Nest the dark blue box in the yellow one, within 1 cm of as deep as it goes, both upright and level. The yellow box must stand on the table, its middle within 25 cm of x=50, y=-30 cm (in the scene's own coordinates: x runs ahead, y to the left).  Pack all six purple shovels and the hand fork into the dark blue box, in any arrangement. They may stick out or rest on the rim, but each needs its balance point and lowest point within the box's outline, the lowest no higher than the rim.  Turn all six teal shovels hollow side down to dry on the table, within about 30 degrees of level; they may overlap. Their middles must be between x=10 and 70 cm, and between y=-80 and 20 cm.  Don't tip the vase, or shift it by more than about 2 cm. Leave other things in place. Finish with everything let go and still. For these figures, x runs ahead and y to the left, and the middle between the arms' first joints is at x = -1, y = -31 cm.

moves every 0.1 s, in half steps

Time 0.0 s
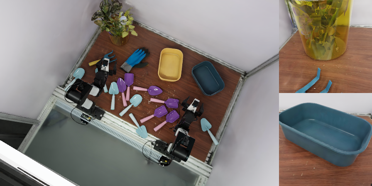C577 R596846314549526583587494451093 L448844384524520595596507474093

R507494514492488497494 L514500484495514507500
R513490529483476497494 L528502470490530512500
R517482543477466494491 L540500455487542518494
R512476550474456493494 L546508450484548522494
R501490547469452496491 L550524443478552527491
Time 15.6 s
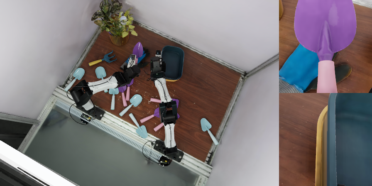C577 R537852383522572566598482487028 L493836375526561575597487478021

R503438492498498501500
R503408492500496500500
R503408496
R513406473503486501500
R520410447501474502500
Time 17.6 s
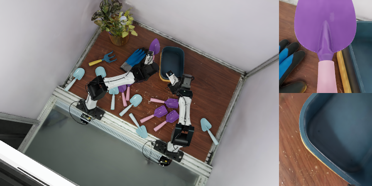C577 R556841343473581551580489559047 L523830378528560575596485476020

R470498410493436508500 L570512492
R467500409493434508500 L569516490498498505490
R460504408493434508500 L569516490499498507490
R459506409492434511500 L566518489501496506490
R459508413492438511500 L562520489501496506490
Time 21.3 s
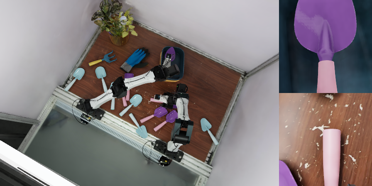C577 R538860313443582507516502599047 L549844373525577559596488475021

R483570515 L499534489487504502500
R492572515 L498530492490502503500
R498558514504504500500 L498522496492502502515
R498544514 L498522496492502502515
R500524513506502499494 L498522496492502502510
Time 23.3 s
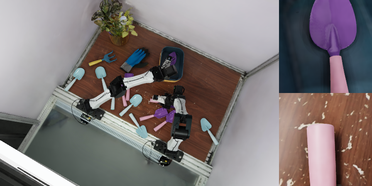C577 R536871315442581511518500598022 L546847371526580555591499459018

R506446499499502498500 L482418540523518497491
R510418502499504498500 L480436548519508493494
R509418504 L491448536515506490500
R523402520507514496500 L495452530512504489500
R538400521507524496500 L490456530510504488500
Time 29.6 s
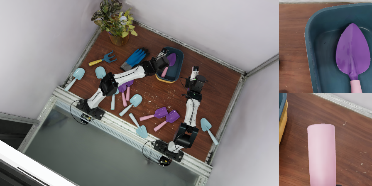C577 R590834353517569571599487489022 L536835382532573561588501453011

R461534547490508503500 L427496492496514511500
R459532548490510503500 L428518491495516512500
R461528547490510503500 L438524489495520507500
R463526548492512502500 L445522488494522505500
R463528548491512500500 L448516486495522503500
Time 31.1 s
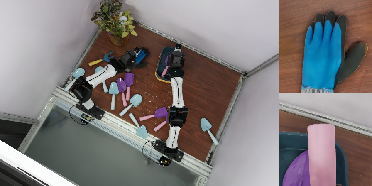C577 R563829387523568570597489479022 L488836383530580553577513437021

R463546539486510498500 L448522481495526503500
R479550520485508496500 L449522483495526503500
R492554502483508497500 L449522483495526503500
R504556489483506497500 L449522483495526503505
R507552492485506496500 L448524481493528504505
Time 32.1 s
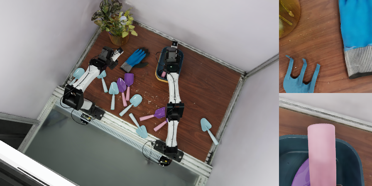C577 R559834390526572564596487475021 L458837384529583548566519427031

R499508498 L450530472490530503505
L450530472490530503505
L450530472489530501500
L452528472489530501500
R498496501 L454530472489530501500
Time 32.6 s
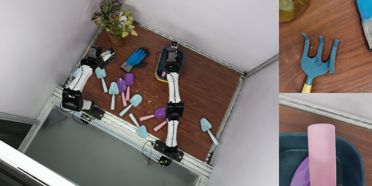C577 R559836390526573564596487475021 L442839384528585545559522423036

R498494501 L456530471489530501505
R498494501 L456528471488530499505
R498494501 L456528471488530499505
R498494501 L457526472489530496500
R498494501 L460524478489532496500
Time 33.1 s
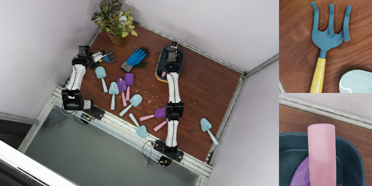C577 R559836390526573563596486476021 L426841383526587541552523418043

R498494501 L460522482489530496500
R498494501 L466520486491530496505
R501494502 L476516488492528493505
R501494502 L485516488494526492500
R501494502 L504514489495522489500
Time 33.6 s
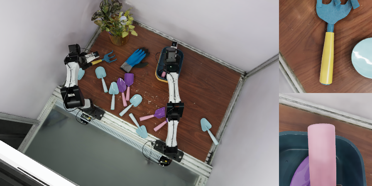C577 R559836390526573563596486476021 L414843382525590537543524413047

R501494502 L508514489494520488500
R501494502 L510512493494518488500
R501494502 L506512495494514488500
L506512495494514488500
L510512493493512486500
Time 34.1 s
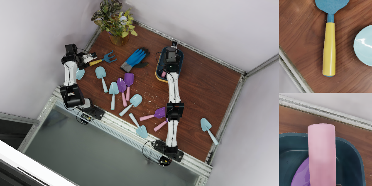C577 R559835390526572564596486476021 L410843381524591535538524411047

L509512495495512485500
L511512495495512485500
L515512495495512485500
L522512495495510485500
L527512495495510485500
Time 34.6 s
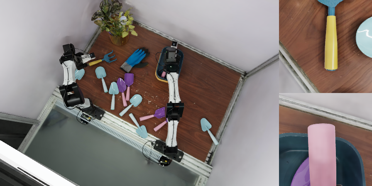C577 R559835390526572564596486476021 L408843381524591534536524410047

L527510495495508485500
L527510495494508483500
L527510495494506483500
L523508497495506485500
L519504497499504489500
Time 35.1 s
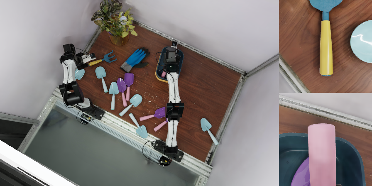C577 R559835390526572564596486476021 L410845381529590531535520409047

L513500500501502493500
L507500501
hold
hold
hold
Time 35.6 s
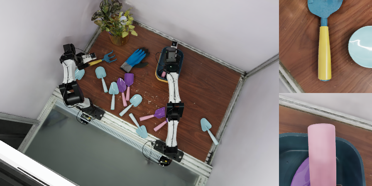C577 R559835390526572564596486476021 L411844381532589531535519408047

hold
R504522498495502503500
R509542495490504503500
R512562496485504505500
R512582494480504505500
R516594492479506506500 L498502496
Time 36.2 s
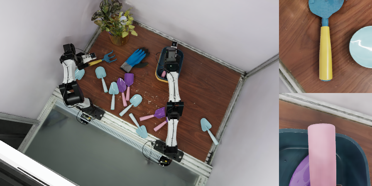C577 R560841390526576560596486476021 L411844381532589532535520409047

R518594487479506506500 L500502496
R513586491485506505500
R508580494491504505500
R503568496496504504500
R501562497
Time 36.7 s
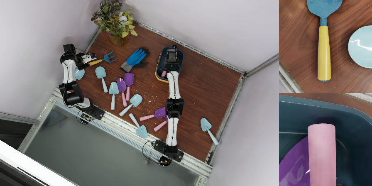C577 R562854388525581553596485476021 L411845381532589531535519408047

R502536504
R503522505
R502518504501502502517
R503520501499502503517
R502522499499502503511
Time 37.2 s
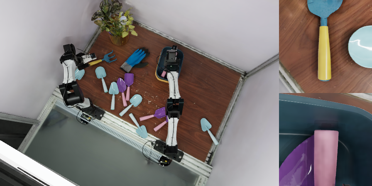C577 R561854389525580554596486476037 L411845381532589532535520409047

R502522499
R503522496
R503518496
R503512496
R502506499
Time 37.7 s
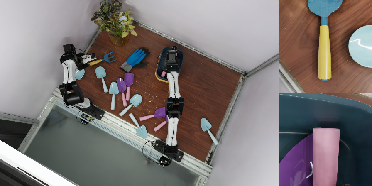C577 R562857389525581554596487475037 L411844381532589532535520409047

R499464498504500498500
R498420496507498496500
R506396486512498505500
R517372476518498513500
R531378464521498528505
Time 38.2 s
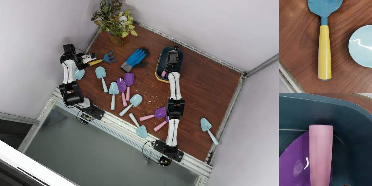C577 R563851386521581554597491475038 L411844381532589532535520409047

R542396459522500538505
R527426478520498530500
R515450481516496532500
R504458485515494530500
R496454479515492530500
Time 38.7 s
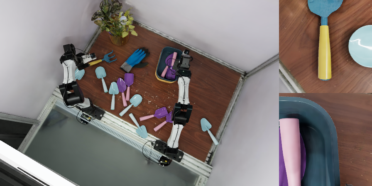C577 R572848379507582557595511472042 L411844381532589532535520409047

R496440488518492522500
R504430494519494520506
R501432497519494515506
R498440492517494516500
R499446489514496515500
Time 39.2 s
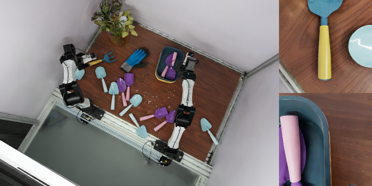C577 R574846376497580560593524473047 L411844381532589532535520409047

R502444490513496513500
R503442492513496513500
R500442491514496511500
R496444496513496509500
R492446497512496505500
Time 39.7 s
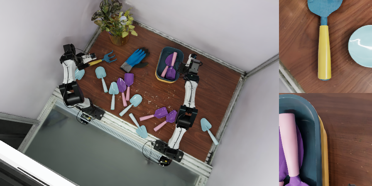C577 R576846374491578562591532473047 L411844381532589532535520409047

R490446503512496501500
R492446502511496499500
R492446502511496499500
R492446502511496499500
R494452501511496499500
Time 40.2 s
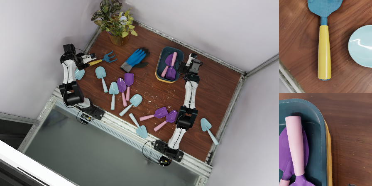C577 R576842375490576564591533475047 L411844381532589532535520409047

R496466500506498499500
R496486502
R498504501
R500508500
R500508500
R500508500
R500508500
R501508502
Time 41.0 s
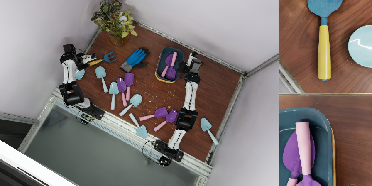C577 R575838375490575566591534476047 L411844381532589532535520409047

R503508501
R503510501
R502514499
R500514500
R496532502
R493548504
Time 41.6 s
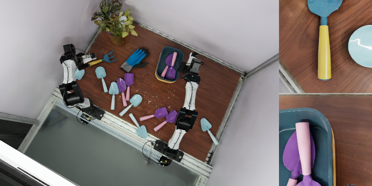C577 R575838375490575566591534476047 L411844381532589532535520409047

R492562506499500498494
R488572508499500498494
R488566511501500497493
R488558513
R490540512503500496493
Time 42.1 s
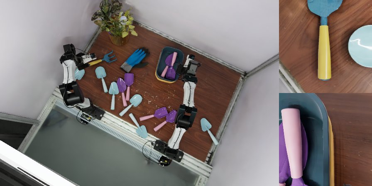C577 R573850375489576564591533477038 L411844381532589532535520409047

R494530510503502496495
R495520507503502496482
R497516504503502496482
R498516501501502497489
R499514498
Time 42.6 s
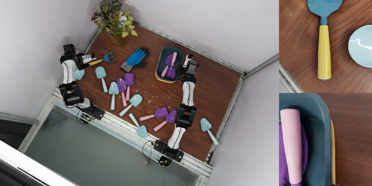C577 R573851377489575565592533478017 L411844381532589532535520409047

R499514498
R499514498
R497512499
R498506501500502500492
R500504500500502500492
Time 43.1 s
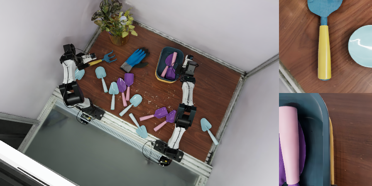C577 R573853376491575565592531477011 L411844381532589532535520409047

R500502500501500502489
R497500499499500503492
R497500499499500503493
R497500499499500503495
R497500499499500503495
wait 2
R496492500499500498493
R496482500497500495493
R496474500497500490493
R496464500495500487493
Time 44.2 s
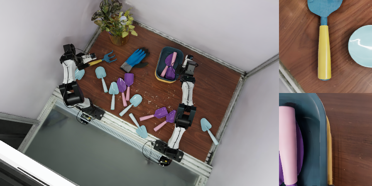C577 R573852376492576564592530476008 L411844381532589532535520409047

R496458502496498484493
R498452501497498481493
R500454504501498484493
R504458507504498487493
R506460508506498490493
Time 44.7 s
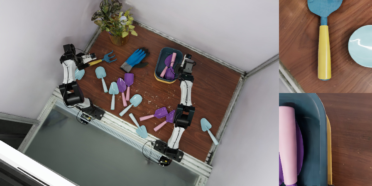C577 R572851375497580560594524474008 L411844381532589532535520409047

R507460510507496492493
R505458511508496494493
R506458512510496493493
R506462512510498493493
R505468511509500495493
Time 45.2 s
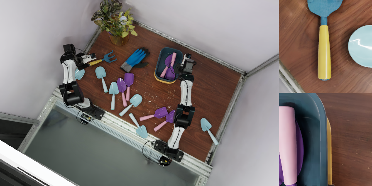C577 R572850375497580560594522475008 L411844381532589532535520409047

R505470509508500498493
R504472507508500498493
R504474507506502499493
R503478505506502499493
R503478505506502499493
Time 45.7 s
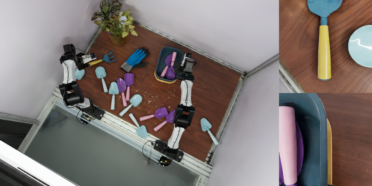C577 R572849376498579561595521476008 L411844381532589532535520409047

R502480504
R502484504
R502488504
hold
hold
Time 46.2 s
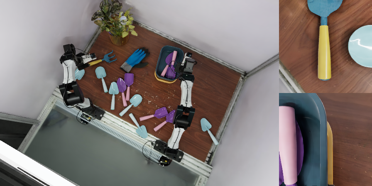C577 R572846376499578563595521476008 L411844381532589532535520409047

R500504500
R500504500
R500504500
R500504500
R500504500
R499506498
R499506498
R499506498
R498506496
R498506496
R498518496499498498493 L508518512493500499500
